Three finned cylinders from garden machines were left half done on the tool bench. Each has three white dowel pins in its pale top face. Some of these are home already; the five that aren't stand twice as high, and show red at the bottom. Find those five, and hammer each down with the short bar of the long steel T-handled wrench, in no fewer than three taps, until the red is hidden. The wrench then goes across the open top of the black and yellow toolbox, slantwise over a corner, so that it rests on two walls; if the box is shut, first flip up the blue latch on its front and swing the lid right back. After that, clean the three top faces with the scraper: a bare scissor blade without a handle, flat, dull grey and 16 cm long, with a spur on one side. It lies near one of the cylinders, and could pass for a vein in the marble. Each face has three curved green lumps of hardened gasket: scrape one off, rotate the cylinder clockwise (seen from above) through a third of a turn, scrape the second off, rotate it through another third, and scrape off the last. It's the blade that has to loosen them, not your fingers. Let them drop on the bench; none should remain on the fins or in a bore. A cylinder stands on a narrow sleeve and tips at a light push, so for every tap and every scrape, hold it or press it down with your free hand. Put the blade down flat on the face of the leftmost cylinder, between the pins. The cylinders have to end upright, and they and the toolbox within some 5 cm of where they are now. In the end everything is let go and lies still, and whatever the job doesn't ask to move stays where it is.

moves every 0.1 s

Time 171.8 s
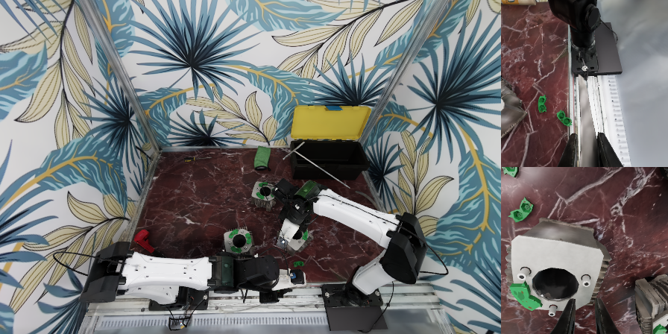C551 R535689334494600507413492549019 L528679281576565497499497400017

R493494498500496502500
R495492498500497502500
R496492498500498502500
R496491498500498503500
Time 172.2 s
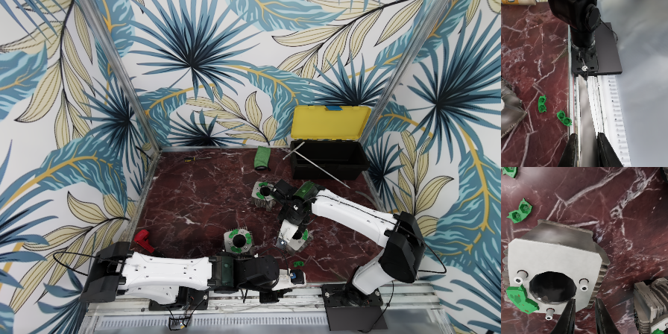C551 R534690334495600507413492548019 L528679281576565497499497400017

R497491499500498503500
R497491499500498503500
R498492498
R500494498
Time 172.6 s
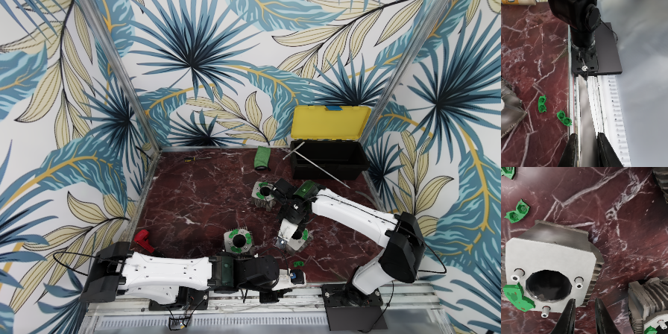C551 R533689334493600507412490546019 L528679281576565497499497400017

R501496498
R501496498
R501497499
R501498500
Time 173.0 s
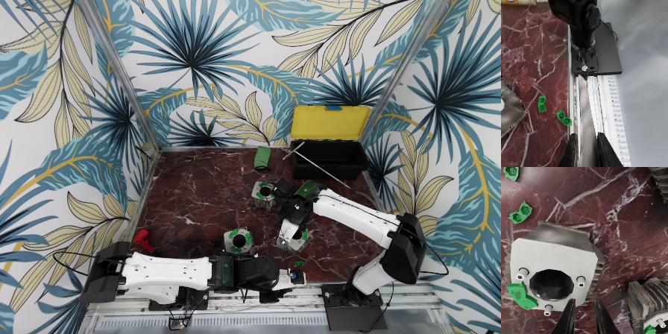C551 R533688334492599506412490546019 L528679281576565497499497400017

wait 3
R500506499499500498500
R500510498498500496500
R500512498497500496500
R501515498496500495500
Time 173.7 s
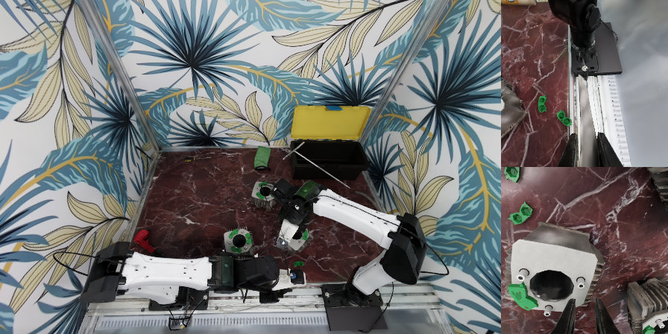C551 R533688333492600506412490546019 L528679281576565497499497400017

R501517499496500495500
R501517499496500494500
R501517499496500494500
R501515499496500495500
